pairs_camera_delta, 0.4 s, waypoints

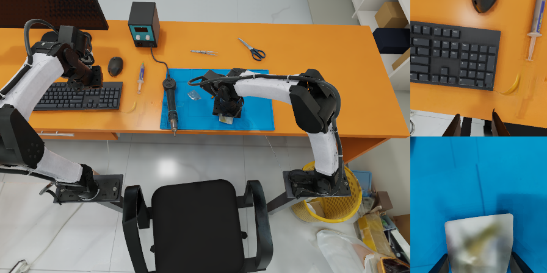R 85 -89 945, 5 25 97, 99 11 -9, 58. L -382 -178 834, -5 10 99, 99 -12 6, 29. Camera 841, 1 -42 -91

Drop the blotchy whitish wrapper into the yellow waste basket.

R: position x=-7 y=-22 z=-31 rotation rx=+1.4 ry=-1.6 rz=+1.2 grip=-41 | L: position x=+0 y=+0 z=+0 rotation rx=+0.0 ry=-0.1 rz=+0.0 grip=+1
